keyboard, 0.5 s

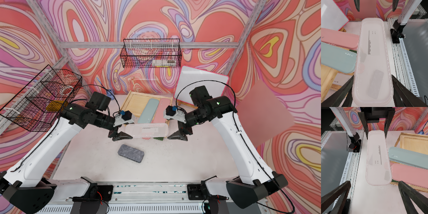R 42 475 267, -77 64 -1, -1 1 100, 93. L -141 508 273, 76 65 1, 2 -1 -100, 69. Camera 795, 0 77 63, 100 0 0

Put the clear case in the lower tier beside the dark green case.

R> a19 f15 w2 q2 l1 L> x41
